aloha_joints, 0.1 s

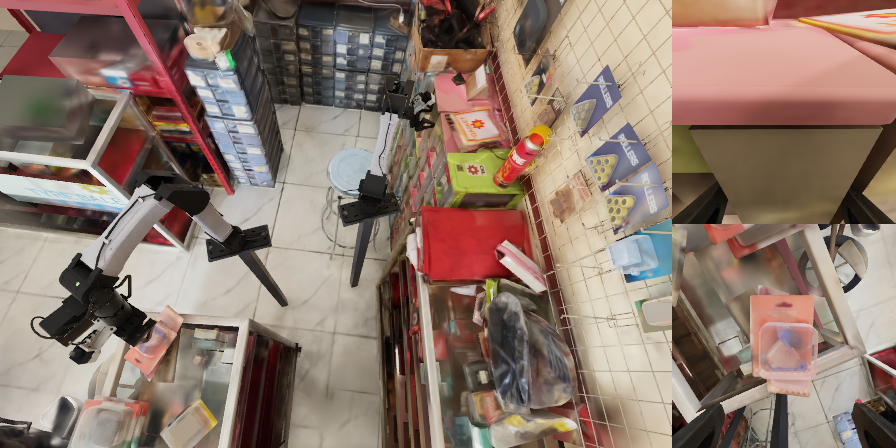R joints -49 92 84 -66 -1 -6, 231 -490 457, 19 -19 -96, -69 -72 0, 92. L joints 149 152 88 22 73 41, -350 628 249, 31 93 -21, 95 -32 -1, 78. Camera 466 -26 1313, -39 11 -91, 28 96 0
[2.599, 2.650, 1.543, 0.390, 1.266, 0.711, 0.84, -0.860, 1.607, 1.472, -1.151, -0.016, -0.099, 1.00]

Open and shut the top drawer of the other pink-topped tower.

[2.595, 2.634, 1.483, 0.513, 1.229, 0.607, 0.75, -0.860, 1.607, 1.472, -1.151, -0.016, -0.099, 1.00]
